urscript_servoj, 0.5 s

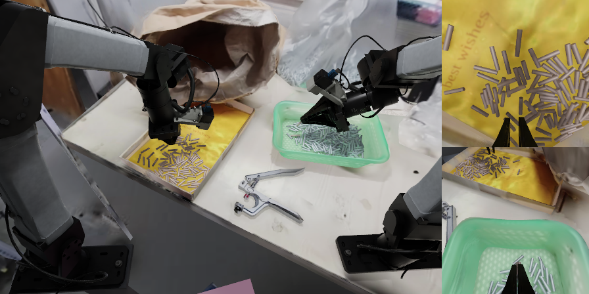R joints -5 100 54 -38 -55 -82, 309 -200 81, 14 81 -58, 99 -17 0, 3. L joints -30 104 68 -50 2 55, 288 140 42, 4 -6 -100, -100 -9 -4, 11. Camera -141 40 554, 62 -4 -79, -5 -100 1
servoj([-0.0934, 1.7391, 0.9447, -0.6664, -0.9567, -1.4399]) # right
rq_move(246) # right
servoj([-0.5184, 1.8167, 1.1829, -0.8693, 0.0316, 0.9662]) # left
rq_move(225) # left

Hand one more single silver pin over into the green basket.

servoj([-0.1006, 1.7381, 0.9175, -0.6589, -0.9514, -1.4402]) # right
rq_move(255) # right
servoj([-0.5257, 1.8462, 1.1695, -0.8717, 0.0023, 0.9635]) # left
rq_move(229) # left
